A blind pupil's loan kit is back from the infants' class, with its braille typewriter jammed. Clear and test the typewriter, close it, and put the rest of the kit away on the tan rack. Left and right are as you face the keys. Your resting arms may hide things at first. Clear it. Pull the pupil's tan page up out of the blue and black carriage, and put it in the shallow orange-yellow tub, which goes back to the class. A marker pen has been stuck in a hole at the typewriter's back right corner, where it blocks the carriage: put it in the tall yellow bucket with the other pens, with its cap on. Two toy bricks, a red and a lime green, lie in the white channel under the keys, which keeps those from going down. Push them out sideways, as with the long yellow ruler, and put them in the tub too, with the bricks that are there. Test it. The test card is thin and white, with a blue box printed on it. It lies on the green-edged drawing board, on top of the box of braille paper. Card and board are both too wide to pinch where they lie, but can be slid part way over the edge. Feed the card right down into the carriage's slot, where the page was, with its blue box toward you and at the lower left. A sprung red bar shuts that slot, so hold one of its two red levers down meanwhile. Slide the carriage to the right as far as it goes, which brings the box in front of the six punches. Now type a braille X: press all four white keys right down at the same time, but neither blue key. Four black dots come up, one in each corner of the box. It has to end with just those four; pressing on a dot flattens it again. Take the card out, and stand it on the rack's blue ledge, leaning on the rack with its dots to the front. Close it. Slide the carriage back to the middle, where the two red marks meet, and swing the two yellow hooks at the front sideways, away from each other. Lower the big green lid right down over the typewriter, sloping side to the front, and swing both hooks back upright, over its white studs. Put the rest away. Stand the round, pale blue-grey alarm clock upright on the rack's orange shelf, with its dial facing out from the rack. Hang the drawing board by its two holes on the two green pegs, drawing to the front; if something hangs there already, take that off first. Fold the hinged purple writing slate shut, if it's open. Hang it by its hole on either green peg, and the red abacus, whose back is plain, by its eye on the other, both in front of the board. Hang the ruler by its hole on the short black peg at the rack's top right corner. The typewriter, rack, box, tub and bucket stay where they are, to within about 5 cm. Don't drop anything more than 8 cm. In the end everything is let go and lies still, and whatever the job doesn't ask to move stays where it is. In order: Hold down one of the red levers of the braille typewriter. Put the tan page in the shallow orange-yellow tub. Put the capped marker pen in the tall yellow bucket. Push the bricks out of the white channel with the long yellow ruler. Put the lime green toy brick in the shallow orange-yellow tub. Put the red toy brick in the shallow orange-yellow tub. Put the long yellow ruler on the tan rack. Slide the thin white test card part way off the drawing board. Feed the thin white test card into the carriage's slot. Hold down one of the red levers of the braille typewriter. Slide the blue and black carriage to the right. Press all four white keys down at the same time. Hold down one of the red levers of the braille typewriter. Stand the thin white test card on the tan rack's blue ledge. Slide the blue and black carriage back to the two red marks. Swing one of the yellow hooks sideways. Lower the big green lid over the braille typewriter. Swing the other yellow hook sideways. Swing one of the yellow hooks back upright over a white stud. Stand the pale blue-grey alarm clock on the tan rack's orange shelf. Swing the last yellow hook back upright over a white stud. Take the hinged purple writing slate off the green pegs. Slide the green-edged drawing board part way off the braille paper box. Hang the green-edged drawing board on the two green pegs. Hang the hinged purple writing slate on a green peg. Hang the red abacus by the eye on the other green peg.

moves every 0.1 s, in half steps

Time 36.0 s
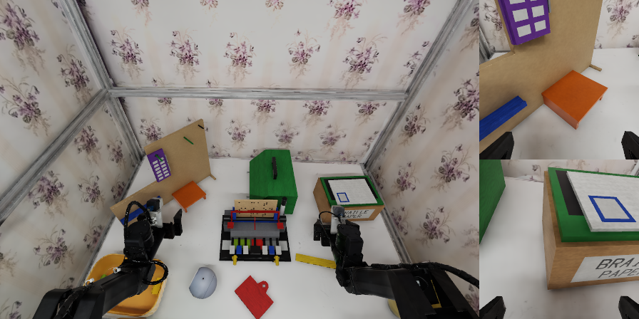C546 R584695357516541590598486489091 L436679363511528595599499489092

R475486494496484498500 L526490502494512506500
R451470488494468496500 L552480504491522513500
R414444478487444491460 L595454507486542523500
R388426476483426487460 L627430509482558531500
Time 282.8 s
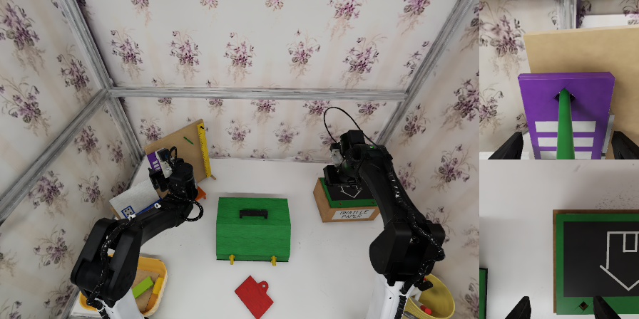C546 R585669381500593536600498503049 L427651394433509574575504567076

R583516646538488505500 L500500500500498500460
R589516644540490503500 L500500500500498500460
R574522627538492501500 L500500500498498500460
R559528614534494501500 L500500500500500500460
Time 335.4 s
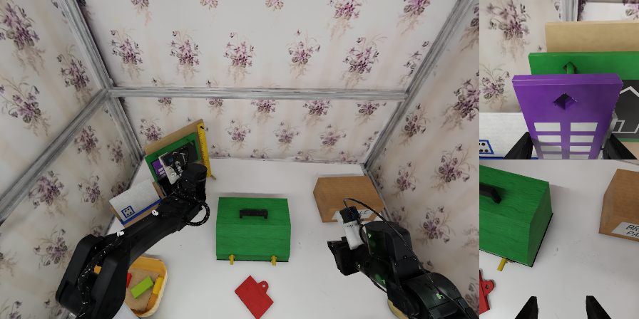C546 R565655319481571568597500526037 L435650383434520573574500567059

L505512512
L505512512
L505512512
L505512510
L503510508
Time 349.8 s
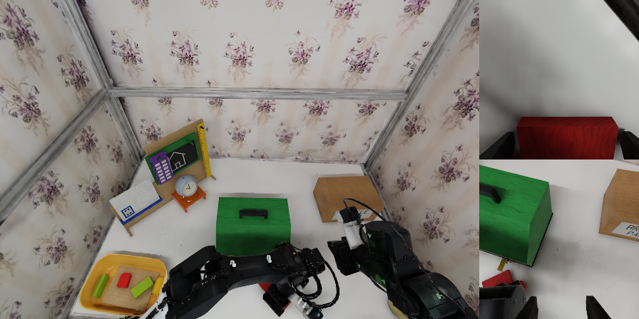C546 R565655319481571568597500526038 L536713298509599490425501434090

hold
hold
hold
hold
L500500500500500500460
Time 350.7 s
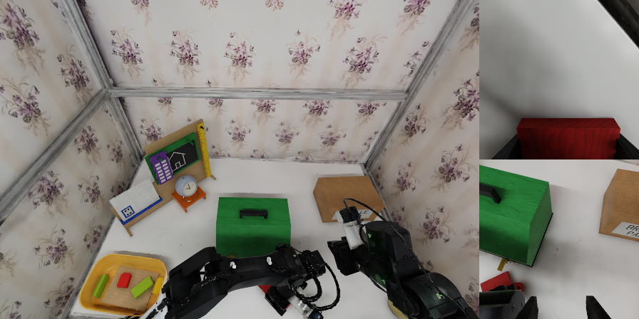C546 R565655319481571568597500526038 L536713297509599491425501434071

L466386472520492495490
L461346521539486485490
L457322563554480476490
L441322601562474473490
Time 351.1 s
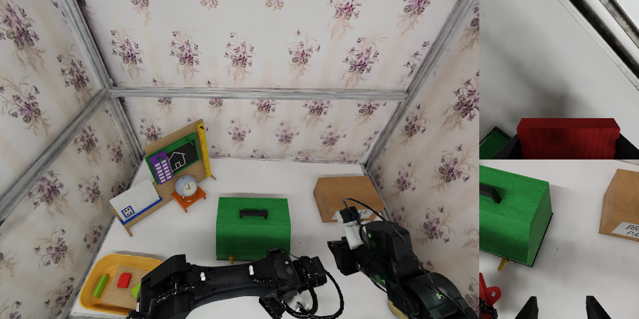C546 R565655319481571568597500526038 L529694295513599508427515433071

L429330624566470475490
L424340640566466473490
L423342646566464471490
L427344650568462469490
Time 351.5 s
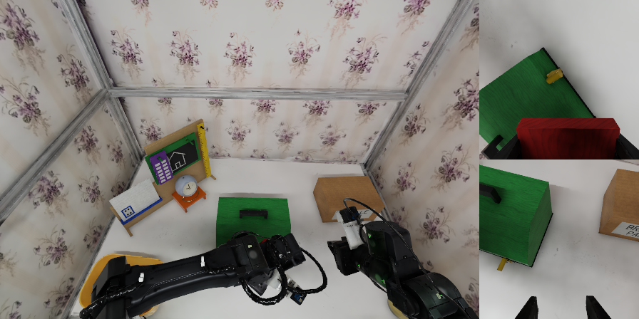C546 R565655319481571568597500526038 L519675311520592534439539431071

L435338655570462467490
L446338668576460466490
L453338678580458466490
L449346682586452470490
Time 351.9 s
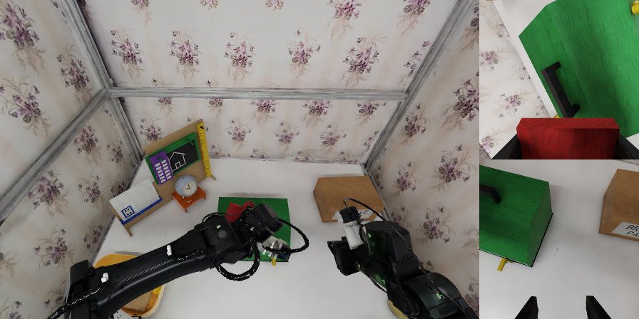C546 R565655319481571568597500526038 L509656337520572567460568439071

L444348685590446471490
L429356676592440475490
L418360665594434475490
L409384651589428477490
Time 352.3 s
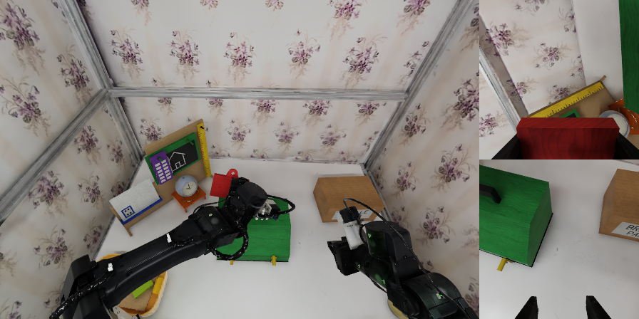C546 R565655319481571568597500526038 L499645362502541591477589460071

L402406642585422478490
L399430632576418476490
L393446624572416473490
L405470621562426473490
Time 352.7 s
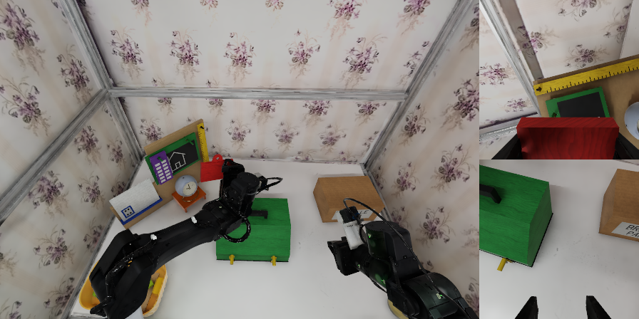C546 R565655319481571568597500526038 L487647384469515594487597481071

L417490621552436474490
L428482606542452477490
L432472587537466479490
L436452557531476482490
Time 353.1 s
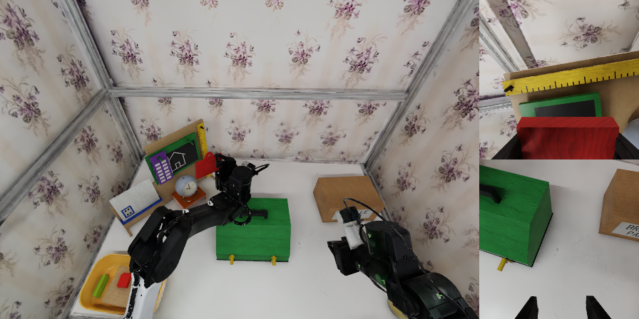C546 R565655319481571568597500526038 L477658402449506586492599488071

L443442540529482482490
L460440523525488484490
L475442512521492486490
L484448507519494489490
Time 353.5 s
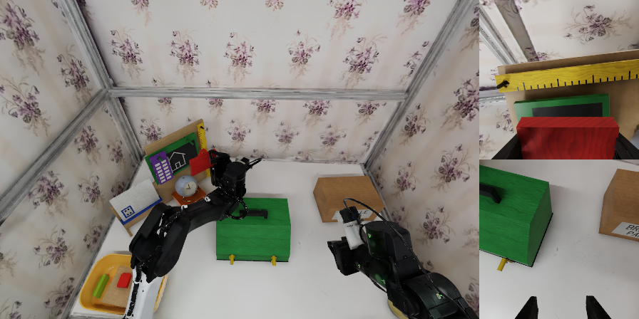C546 R565655319481571568597500526038 L472656405446504584494600492071

L486450507517494489490
L486450507517494489490
L486450507517494489490
L486456505515494491490
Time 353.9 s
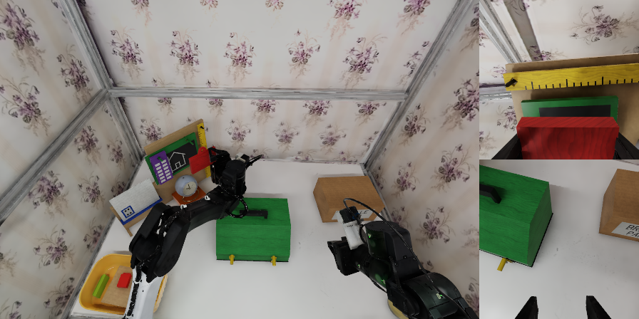C546 R565655319481571568597500526038 L472653406445502584497600496071

L488472501510496493490
L492486501506498498490
L498492498
L500494498
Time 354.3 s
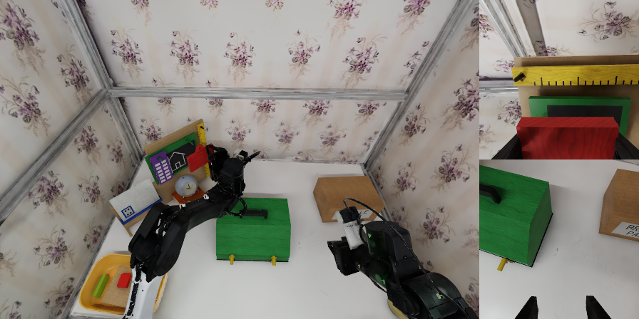C546 R565655319481571568597500526038 L471650406444500583499600500071

hold
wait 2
L496500504
L491500509
L487502513
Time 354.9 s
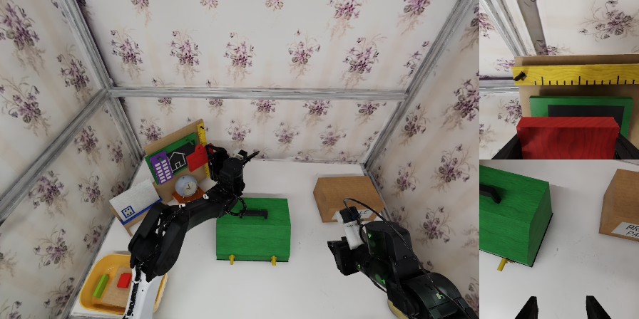C546 R565655319481571568597500526038 L470650406443500582499600500071

L485502517498500500490
L487502519
L492502521
L499506516
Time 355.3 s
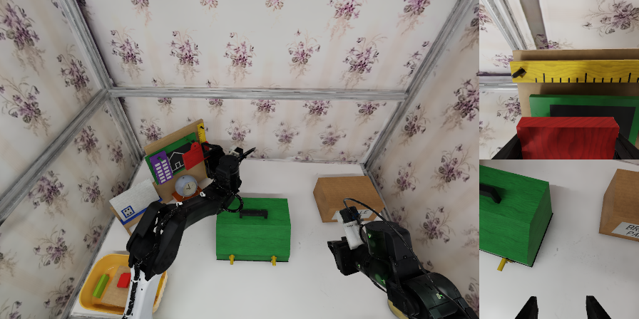C546 R565655319481571568597500526038 L466649408441499581500600501071

L499512518496504502490
L501514518
L501514518
L499518520496504502490
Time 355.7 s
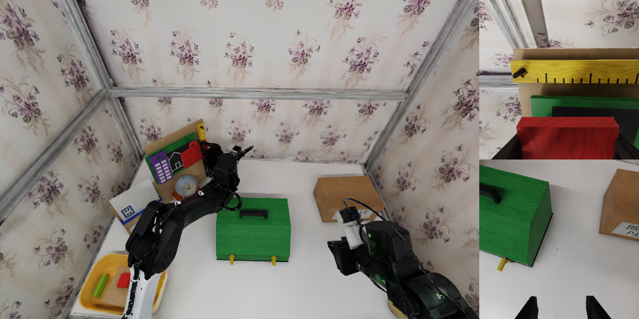C546 R565655319481571568597500526038 L464648409441499581500600502071

L500520522496504504490
L503520520496504504490
L505516516496504502490
L509512511
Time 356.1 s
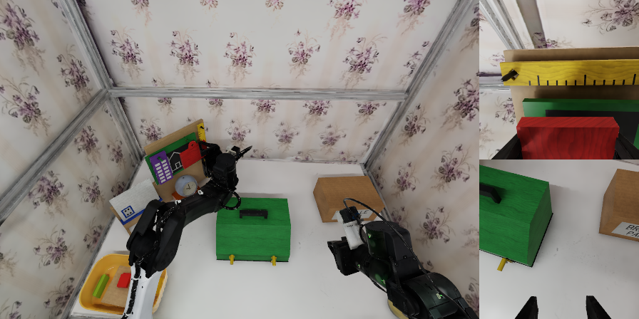C546 R565655319481571568597500526038 L463650410441499580499600500071

L509508509
L509510509
L509510509
L509510509
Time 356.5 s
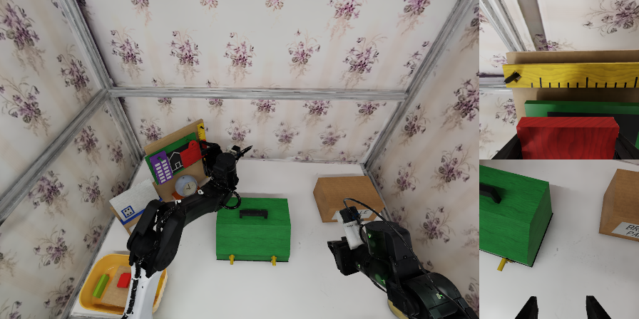C546 R565655319481571568597500526038 L464649411441499581499600501071

L507512508
L504510504
L502506502
hold
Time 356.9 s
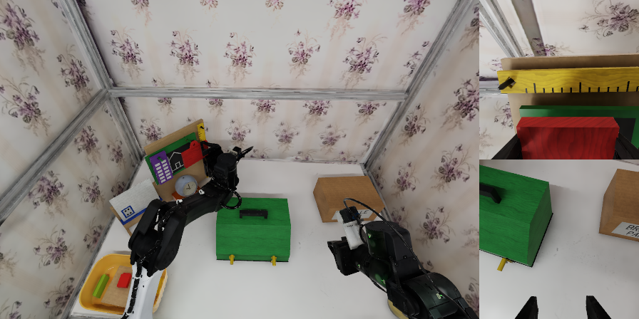C546 R565655319481571568597500526038 L465651411442500582498600499071

hold
hold
L494498504
L493500509
L491500509
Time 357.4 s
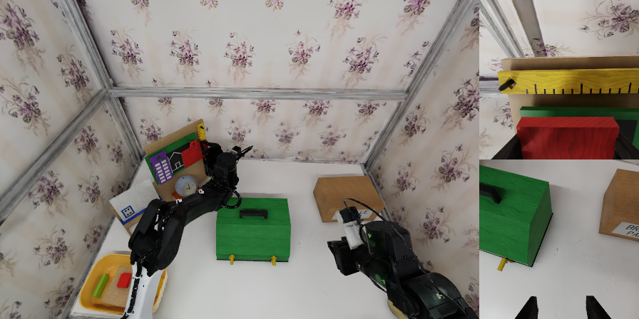C546 R565655319481571568597500526038 L464651412442500582499600500071

L489502511
L489502511
L491500509
L491500511
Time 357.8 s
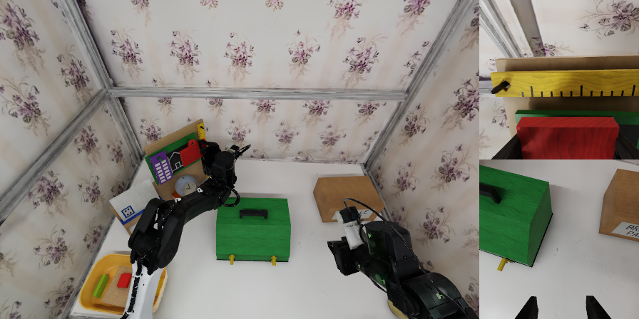C546 R565655319481571568597500526038 L463651413442500582499600500071

L491500513
L493500511
L491500511
L491500511
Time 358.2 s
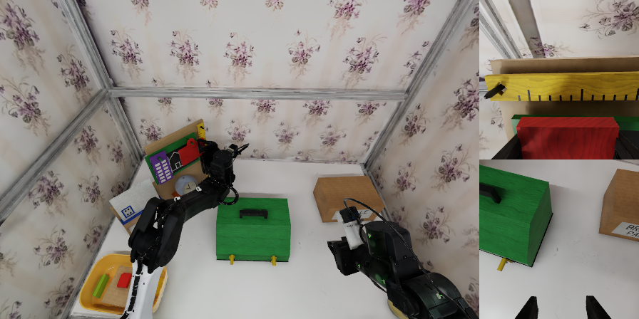C546 R565655319481571568597500526038 L461651415442500582499600499071

L493500509
L491500511
L491500513
L493500511
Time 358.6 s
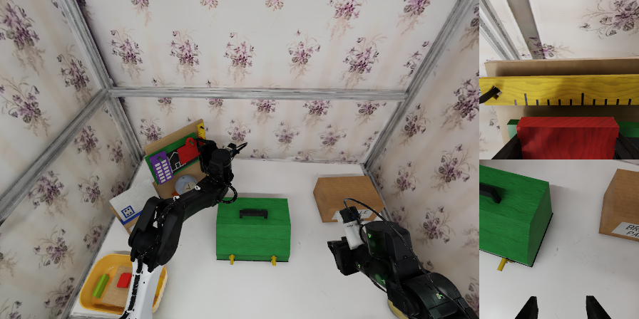C546 R565655319481571568597500526038 L460651417442500581499600499071

L493500511
L493500511
L494500506
L496498504
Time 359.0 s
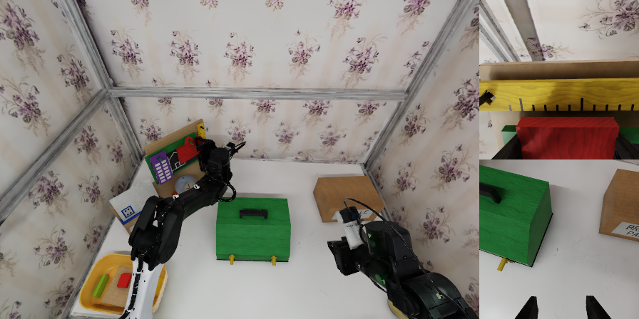C546 R565655319481571568597500526038 L459652418442500582499600499071

hold
hold
hold
L500498500500500502517
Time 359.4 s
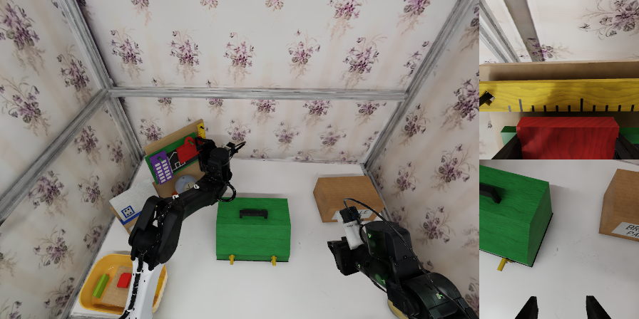C546 R565655319481571568597500526038 L459652418442500582499600499071

L500496502500500502517
L519494481500500502516
L537494459
L555494434500500498500
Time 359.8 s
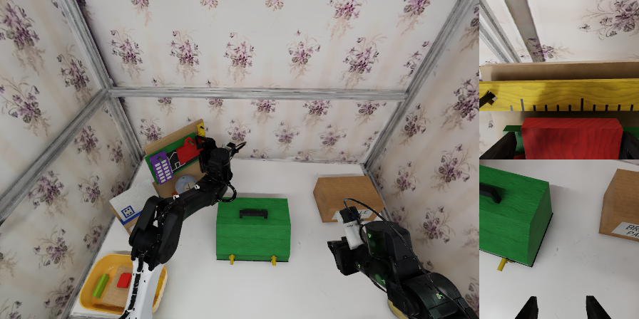C546 R565655319481571568597500526038 L460653417443500582498600498087

L570490411
L546472386512496471500
L511454373522490444500
L470450370530484420500
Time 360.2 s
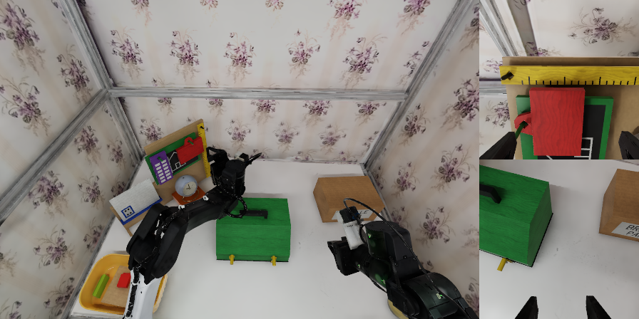C546 R565655319481571568597500526038 L471652403446506584511599500087

L448460371533482407500
L442486372531482403500
L446510372525484404500
L454522373523486404500
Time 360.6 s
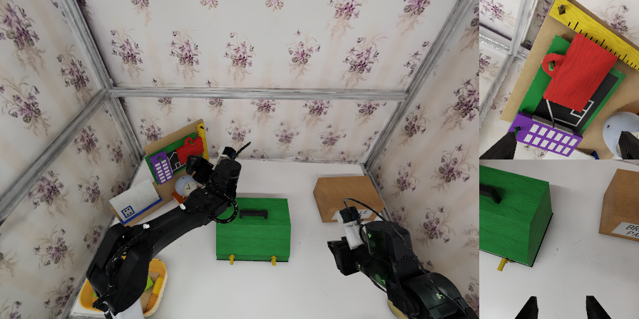C546 R565655319481571568597500526038 L463644388445516582551584518087

L458524373523488404500
L456522371523490404500
L456520373523490404500
L459518379521492408500
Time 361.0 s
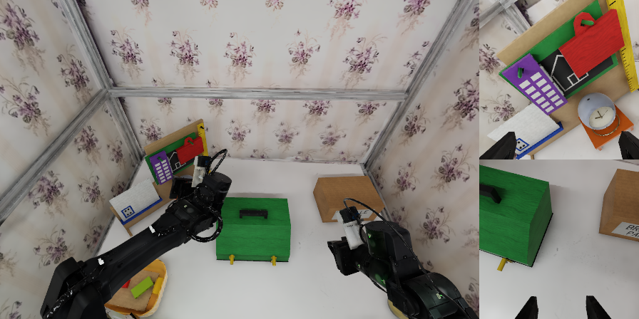C546 R565655319481571568597500526038 L456643368454531583586541532087

L464518388520492412500
L473522412513494431500
L481526431508494449500
L491530459500496472500
